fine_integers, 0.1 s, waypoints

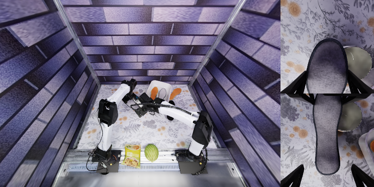R 305 51 146, 35 35 -87, 71 -71 0, 94. L 422 168 113, 13 14 -98, 70 -72 -1, 79. Camera -56 59 798, 64 0 -77, -1 -100 0
30477,5125,14626,-26419,-10922,-7018,9375,42233,16828,11295,-28271,-11491,-2704,7950

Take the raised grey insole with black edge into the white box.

32138,7016,9961,-26499,-10909,-6953,9440,42141,16856,11477,-28418,-11410,-2714,7648
